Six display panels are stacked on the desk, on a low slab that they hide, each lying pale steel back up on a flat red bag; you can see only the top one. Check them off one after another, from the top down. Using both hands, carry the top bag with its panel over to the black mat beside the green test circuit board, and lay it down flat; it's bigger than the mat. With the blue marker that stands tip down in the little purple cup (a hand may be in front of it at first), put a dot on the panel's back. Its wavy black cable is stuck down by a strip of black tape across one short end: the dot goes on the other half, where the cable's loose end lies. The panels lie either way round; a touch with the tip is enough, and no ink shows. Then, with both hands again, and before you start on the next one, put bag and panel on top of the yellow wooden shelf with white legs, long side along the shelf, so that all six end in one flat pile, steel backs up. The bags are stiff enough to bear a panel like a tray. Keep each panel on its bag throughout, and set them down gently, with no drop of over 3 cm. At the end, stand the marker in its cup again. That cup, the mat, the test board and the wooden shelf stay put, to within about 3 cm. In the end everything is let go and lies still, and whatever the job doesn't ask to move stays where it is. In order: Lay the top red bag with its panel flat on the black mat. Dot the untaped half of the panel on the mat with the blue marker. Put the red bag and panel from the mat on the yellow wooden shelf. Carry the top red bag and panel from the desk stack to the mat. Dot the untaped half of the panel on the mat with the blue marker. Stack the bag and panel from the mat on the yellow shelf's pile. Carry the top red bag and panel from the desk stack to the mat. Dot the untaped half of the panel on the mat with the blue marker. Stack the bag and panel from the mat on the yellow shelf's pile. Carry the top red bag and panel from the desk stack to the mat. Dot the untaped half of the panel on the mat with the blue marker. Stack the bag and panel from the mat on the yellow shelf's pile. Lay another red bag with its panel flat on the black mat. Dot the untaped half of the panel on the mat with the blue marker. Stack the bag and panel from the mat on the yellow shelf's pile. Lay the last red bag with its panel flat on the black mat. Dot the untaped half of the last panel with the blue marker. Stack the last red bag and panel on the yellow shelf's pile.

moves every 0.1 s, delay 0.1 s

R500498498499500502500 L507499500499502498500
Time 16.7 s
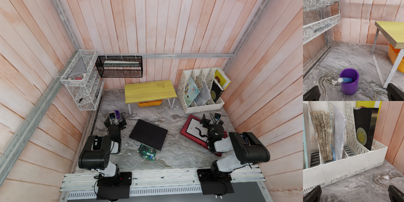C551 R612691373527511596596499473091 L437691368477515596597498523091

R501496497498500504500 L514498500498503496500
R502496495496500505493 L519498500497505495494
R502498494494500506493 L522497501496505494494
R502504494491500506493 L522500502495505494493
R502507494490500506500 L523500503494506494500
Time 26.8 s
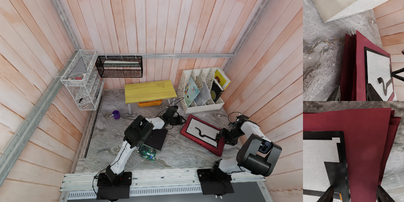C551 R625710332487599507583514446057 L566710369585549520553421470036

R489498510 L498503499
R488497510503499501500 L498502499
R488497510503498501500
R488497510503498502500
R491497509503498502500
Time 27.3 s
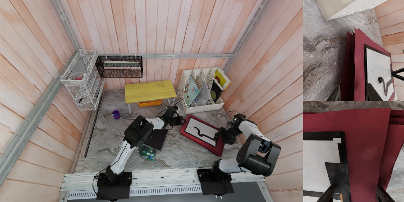C551 R622710334488599506584513447057 L565711368584550520554421470036

R493497507503498502500
R494497507503498502500
R494497507503498502500
R494497507503498502500
R495498507503499502500
R496498506503499502500
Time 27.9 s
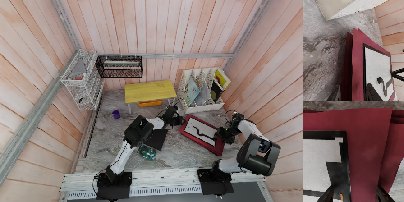C551 R621710335487599506584514448057 L565711368584550520554421470036

R497498505
R499498504
R500498503
R501498502
R501498501
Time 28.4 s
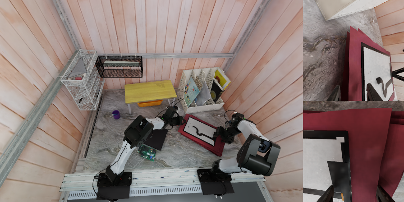C551 R620710336485599508584517449057 L565711368584550520554421470036

R501499501
R501499501
hold
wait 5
R504496500502498500500 L502499499500500500495
R507493499504496502500 L502499498500499500495
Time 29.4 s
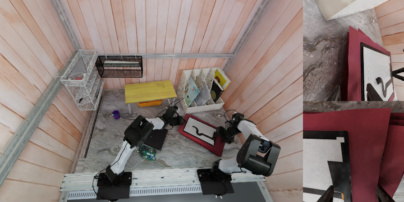C551 R620710336485599509584517449057 L565711368584550520554421470034

R508488498509496503495 L502499498500499500494
R508487495512498505495 L502499498500499500494
R506489491513500505494 L502498499500500499494
R503493489512501506494 L502497499501500499494
R501500487511501507494 L502497499501500499494
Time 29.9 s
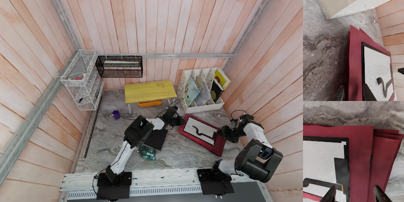C551 R624703337483595527584529453049 L565711368584550521554421471023

R501504488512501507494 L501498499500500500494
R502506490513502507494 L501498499500500500494
R503505492514502506494 L501497500500500500494
R504504494515502506494 L501497500500500500494
R504503494515502506494 L501497499500501499495
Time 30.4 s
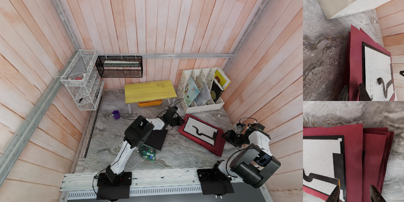C551 R628702334478587544578542454039 L565711368584550521554421471014

R504503494515502506494 L501497499500501499495
R503503494516502505494 L501497499500501499495
R503503494516503506494 L501497500501500500507
R502502494516504507494 L501497500
R501503497517505508500 L501495500
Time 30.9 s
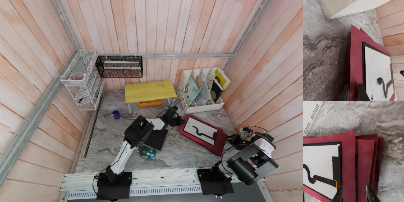C551 R632701332478576562572555458028 L565711368584550521554421471013

R499505498517506510500 L501493501502500501500
R498508499518507511500 L501491501503500502500
R499508499518509511500 L501489501503500502500
R500508499518509511500 L502487501503500503500
R501508499518510510500 L502486501504501503500
